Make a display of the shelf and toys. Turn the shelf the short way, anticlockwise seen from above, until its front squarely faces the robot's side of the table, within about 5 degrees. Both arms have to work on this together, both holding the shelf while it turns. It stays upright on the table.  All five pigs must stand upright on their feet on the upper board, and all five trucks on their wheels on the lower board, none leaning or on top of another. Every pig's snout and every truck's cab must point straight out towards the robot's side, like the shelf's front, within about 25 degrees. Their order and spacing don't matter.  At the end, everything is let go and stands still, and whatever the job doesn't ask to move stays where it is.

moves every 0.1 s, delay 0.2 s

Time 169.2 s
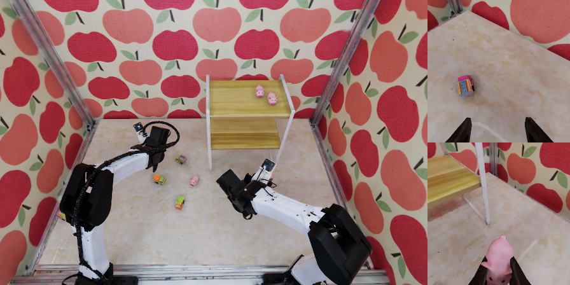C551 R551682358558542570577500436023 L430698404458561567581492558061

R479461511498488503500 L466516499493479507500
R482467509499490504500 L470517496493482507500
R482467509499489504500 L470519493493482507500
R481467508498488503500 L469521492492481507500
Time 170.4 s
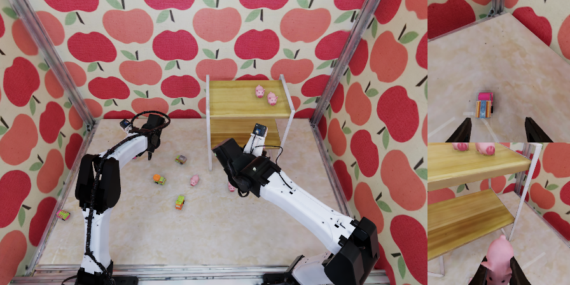C551 R539649365541542581590498456023 L416703409440565547558494581061

R473462513498486504500 L488519490496495508500
R477469510499487504500 L488518490495495508500
R478471511499487503500 L488518489495495508500
R477471514498486502500 L488518489495495508500
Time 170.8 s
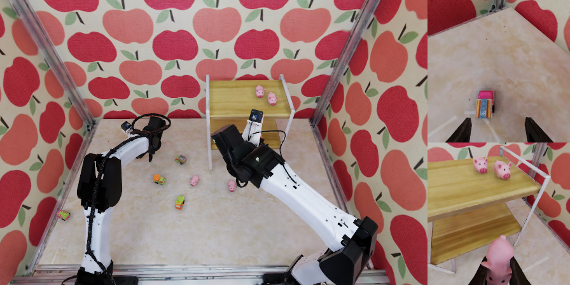C551 R535638368534543584593498463023 L416705409440565547558494582061

R474463518499485503500 L488518489495495508500
R478470514499487504500 L488518489495495508500
R482477522499487504500 L488518489495496508500
R484482531498487503500 L488518489495496508500
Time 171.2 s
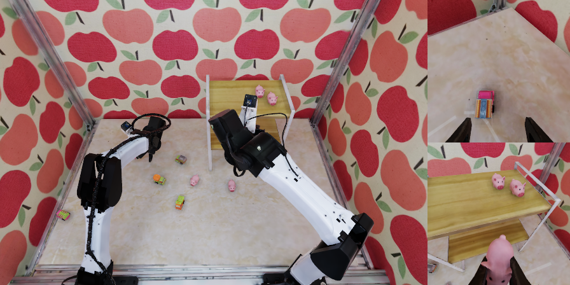C551 R529629371526543586596497472023 L416705409440565547557494582061

R482481542499486503500 L488518489495496508500
R483484532500487504500 L488518489495496508500
R484490532501486504500 L488517489495496508500
R487495536502485505500 L488518489494496508500
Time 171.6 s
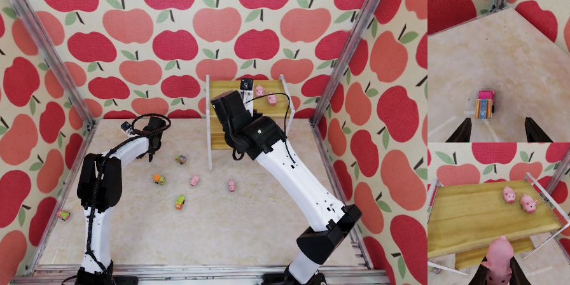C551 R527625380522546586597495477023 L416705409440565547557494582061

R487494547503484506500 L488517489494496508500
R486491540505486507500 L488517489494496508500
R482488538506485507500 L488517489494496508500
R482485534508485508500 L488517489494496508500
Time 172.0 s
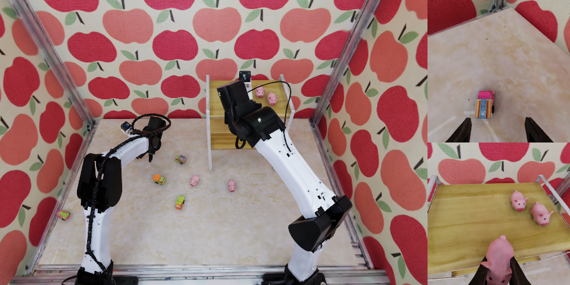C551 R528629391517551585599492485023 L416705409440565547557494582061

R484481535509486508500 L489517489494496508500
R487482533509488508500 L490516489495496508500
R486481525509489508500 L492512491496497506500
R485480522509491508500 L493507493497497505500
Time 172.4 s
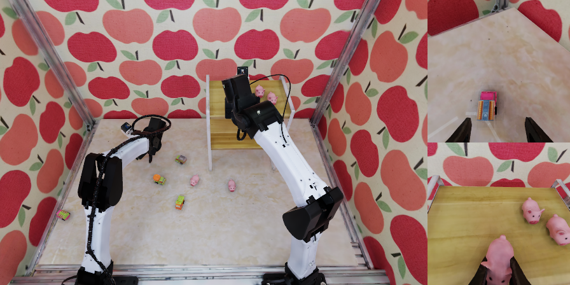C551 R527632399510552585599493493023 L415708408438564544556498583061

R487478520509492507500 L494506494498498504500
R488478521510493507500 L495506494498498504500
R490481520509494507500 L495506494498498504500
R491481519509495507500 L495506494498498504500
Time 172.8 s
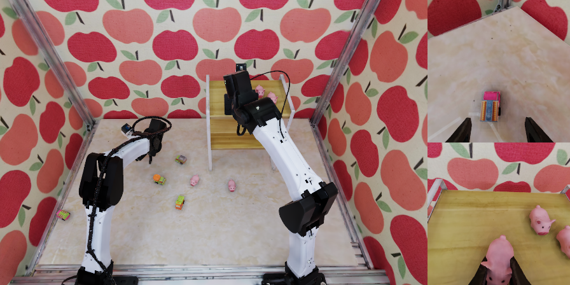C551 R525632402507552585600493496023 L414708408437564544556499583061

R490480519509495507500 L495506494498498504500
R491480519509495507500 L495507494498498503500
R491479515509495507500 L496507494498498503500
R492480512508494507500 L496507494498498503500
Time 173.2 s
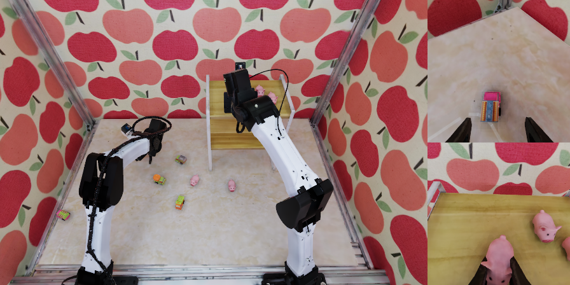C551 R525633405507552585600494496023 L414708408436564544556499583061

R492479510508494506500 L496507494498498503500
R492479510508495506500 L496507494497498503500
R492479509508495506500 L496507494497498504500
R492481509508495506500 L496506495497499503500
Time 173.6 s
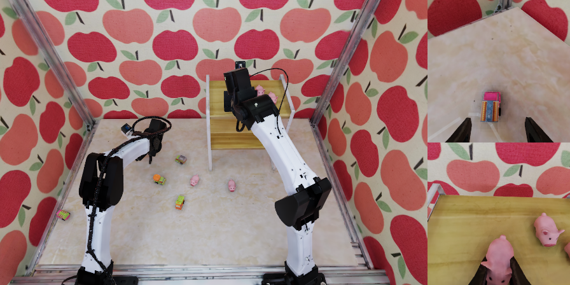C551 R525632407506551586600494496023 L414708407436564543555498583061

R492482508507495506500 L497505496498499503500
R492483508507495506500 L497503497499499503500
R492483508507495506500 L497503496499499503500
R492483508507495506500 L497503497499499503500
